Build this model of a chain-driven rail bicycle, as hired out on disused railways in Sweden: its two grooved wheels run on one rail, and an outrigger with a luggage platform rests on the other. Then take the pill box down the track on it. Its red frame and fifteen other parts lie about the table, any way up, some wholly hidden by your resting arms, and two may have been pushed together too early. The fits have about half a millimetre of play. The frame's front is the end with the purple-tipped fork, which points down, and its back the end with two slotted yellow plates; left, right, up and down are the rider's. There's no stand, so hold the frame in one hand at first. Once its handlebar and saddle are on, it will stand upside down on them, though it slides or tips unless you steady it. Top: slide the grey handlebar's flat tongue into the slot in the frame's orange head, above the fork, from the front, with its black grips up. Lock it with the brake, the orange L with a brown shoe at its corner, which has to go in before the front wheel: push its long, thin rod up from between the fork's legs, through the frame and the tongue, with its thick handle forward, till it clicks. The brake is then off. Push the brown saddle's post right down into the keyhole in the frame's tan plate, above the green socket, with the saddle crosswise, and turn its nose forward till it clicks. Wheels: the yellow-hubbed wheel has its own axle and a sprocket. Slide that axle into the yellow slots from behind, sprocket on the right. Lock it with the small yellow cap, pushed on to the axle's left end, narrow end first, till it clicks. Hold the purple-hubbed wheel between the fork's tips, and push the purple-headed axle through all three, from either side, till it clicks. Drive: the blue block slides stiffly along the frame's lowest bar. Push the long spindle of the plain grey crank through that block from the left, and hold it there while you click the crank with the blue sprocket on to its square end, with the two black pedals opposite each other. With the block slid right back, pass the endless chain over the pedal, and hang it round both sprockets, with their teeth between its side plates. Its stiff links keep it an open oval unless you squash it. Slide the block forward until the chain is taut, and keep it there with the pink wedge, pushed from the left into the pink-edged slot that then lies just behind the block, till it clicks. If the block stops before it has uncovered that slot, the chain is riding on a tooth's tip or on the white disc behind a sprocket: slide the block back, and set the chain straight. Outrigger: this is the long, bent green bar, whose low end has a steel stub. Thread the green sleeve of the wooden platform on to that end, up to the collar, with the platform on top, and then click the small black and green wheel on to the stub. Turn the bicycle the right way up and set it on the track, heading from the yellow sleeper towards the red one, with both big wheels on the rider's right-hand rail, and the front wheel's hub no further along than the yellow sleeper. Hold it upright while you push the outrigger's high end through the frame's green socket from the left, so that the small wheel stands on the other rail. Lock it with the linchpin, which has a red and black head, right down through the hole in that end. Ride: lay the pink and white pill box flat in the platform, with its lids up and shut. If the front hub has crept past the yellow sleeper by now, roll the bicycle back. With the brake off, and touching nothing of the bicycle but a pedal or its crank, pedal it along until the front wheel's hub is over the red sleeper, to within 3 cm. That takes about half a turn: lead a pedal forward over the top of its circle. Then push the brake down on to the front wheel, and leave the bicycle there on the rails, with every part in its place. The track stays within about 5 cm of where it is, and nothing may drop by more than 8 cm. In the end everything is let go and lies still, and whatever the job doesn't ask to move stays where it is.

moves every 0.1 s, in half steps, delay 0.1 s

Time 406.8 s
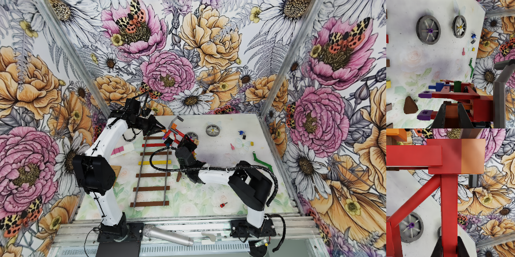C550 R497668376494511599559420512014 L469662381574563524562422512013

R480568487484486471490 L555422496512512474490
R480570487484486471490 L557418498515514469490
R480570487484486471490 L560414499519516470490
R480570487484486471490 L564410498522518472490
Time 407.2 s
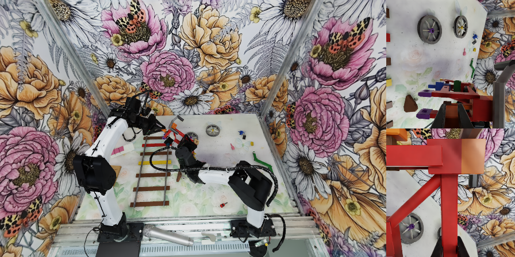C550 R497668376494510599560421512014 L470661381573564523563423514013

R480570487484486471490 L564410498521516476490
R480570487484486471490 L564410500518516483490
R480572487484486469490 L562414498513512478490
R478574485483484467490 L559422495509510471490
R475578482480484464490 L554426492511512464490
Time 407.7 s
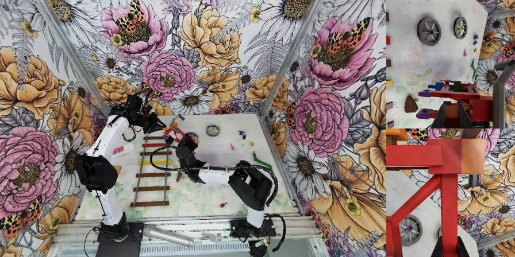C550 R497667377495509599562422510013 L471659382571566524565425512013

R475578482480484464490 L554428492515514461490
R475576482483484465490 L554424492516514465490
R473570482483482467490 L553416490517514471490
R480536489491488480490 L542426495513510478490
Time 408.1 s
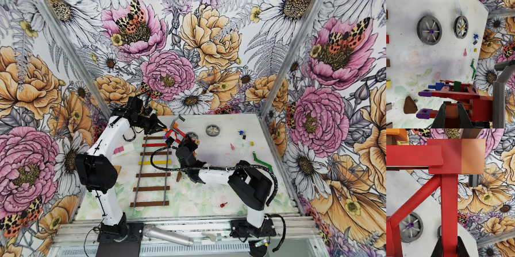C550 R498669377495511599561421511013 L471661382572565523564424514013

R489510497497494490490 L533444500508506483490
R494498500501498496490 L527452501507504486490
R498490501502500499490 L523462502505504488490
R498490501 L523462502505504488490
R498490501 L523462502505504488490
R498490501 L523462502505504488490
R498490501 L523462502505504488490
R498492501 L523462502505504488490
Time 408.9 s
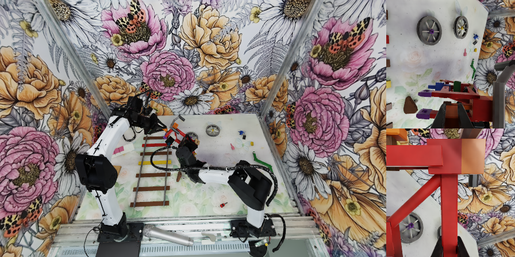C550 R498669377495510599561422511013 L471661382572565523564424513013

R498492501 L523466502505504488490
R498496501 L521470501505502486490
L521472501505502486490
L521474501503502487490
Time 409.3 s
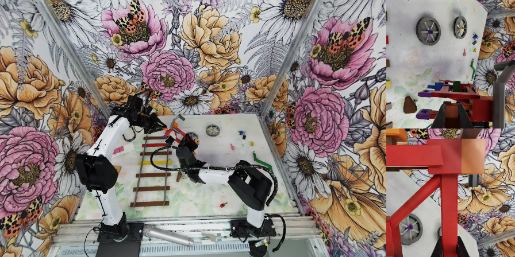C550 R498668377495509599562422510013 L471660382572565523564424513013

L515482500505502486490
L508492500505502486490
L502500499503502487490
R496494499 L495504495503502489490
R494490500 L495496495506502490490
R494486500 L495490495506502492490
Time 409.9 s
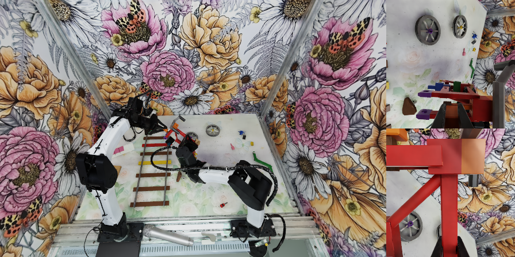C550 R498670377496511599559420512014 L471663382574563522562422513013

R494484500503498505490 L495484495507502496490
R494482500504498507490 L495482495507502496490
R494482500504498507490 L495482495507502496490
R494484500504500507490 L495482495507500496490
R494484500504500507490 L497482495507500496490
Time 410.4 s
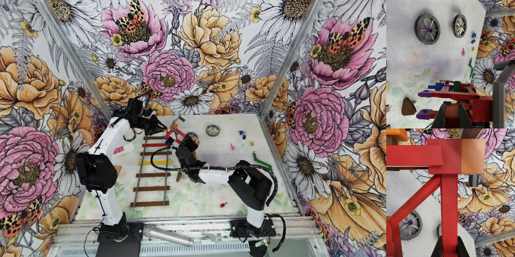C550 R498670377496512599558419512014 L471663382575562522561422513013

R496486501503500505490 L499486496505502497490
R503490503503502505490 L502492499
R507492504503504505490
R510492506501504504490 L499508502
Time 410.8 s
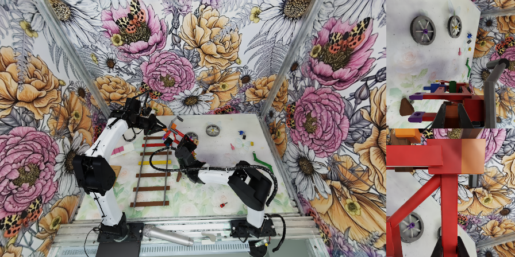C550 R496669376494511599558420513014 L471660382577560524559420511013

R510494506 L499508502
R510494506 L499508502
R509494504 L499508502
R509494504 L499508502
R509494504 L499508502
R507496504 L499508502
R507496504 L498508501
R507496504 L498508501
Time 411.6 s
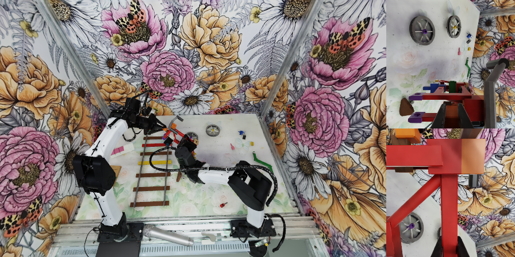C550 R496668376493511599559420512014 L471660382577559524559420510013

R507496502 L498508501
R504496501 L500510500
R504496499 L498508501
R502496499 L498508501
